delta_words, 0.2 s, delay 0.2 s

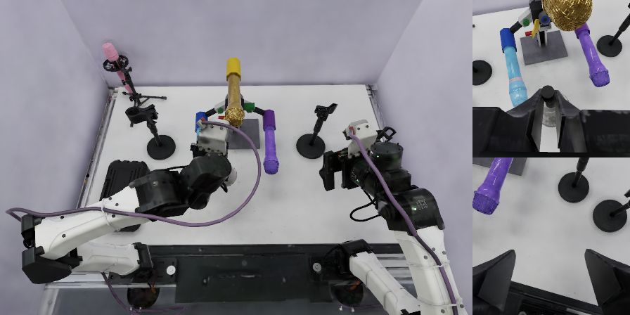R 259 668 366, -24 56 79, 96 0 29, 88. L -49 619 380, 22 35 91, 97 -2 -23, 16. Camera 948, -1 86 51, 100 1 0

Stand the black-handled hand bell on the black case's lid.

R right 0 tipaway 0 open 1 L left 69 up 7 near 1 ccw 13 tipleft 1 close 16
